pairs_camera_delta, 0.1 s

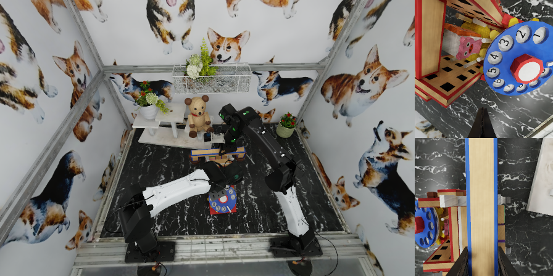R 61 61 832, -38 61 70, -8 -77 63, 31. L 24 213 774, -4 31 95, 39 88 -27, 0. Camera 884, 0 -65 -76

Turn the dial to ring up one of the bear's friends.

R: position x=+6 y=+2 z=-19 rotation rx=-1.1 ry=-0.5 rz=-0.1 grip=-31 | L: grip=+1
